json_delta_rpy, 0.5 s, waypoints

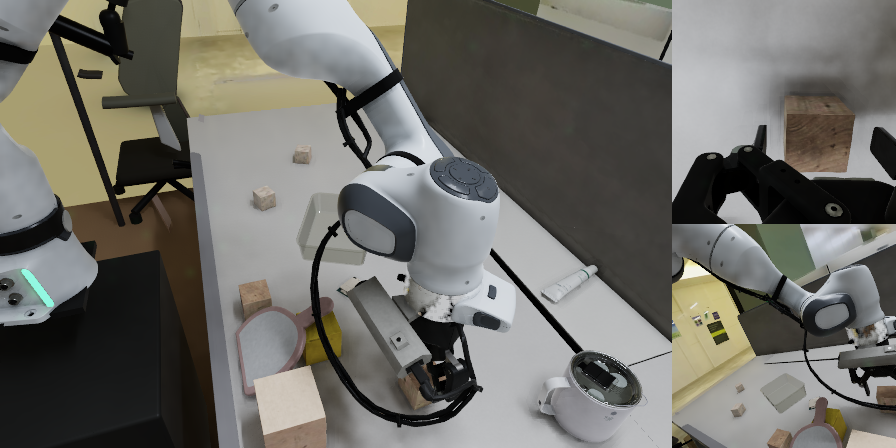R 526 -316 42, -1 1 -100, -7 100 1, 85. Camera 283 -641 607, 25 76 -60, 95 -31 1

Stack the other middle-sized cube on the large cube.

{"arm": {"position": {"x": 2.3, "y": -1.9, "z": -4.4}, "rotation": {"roll": -0.5, "pitch": -0.5, "yaw": 0.5}, "grip": 0.17}}
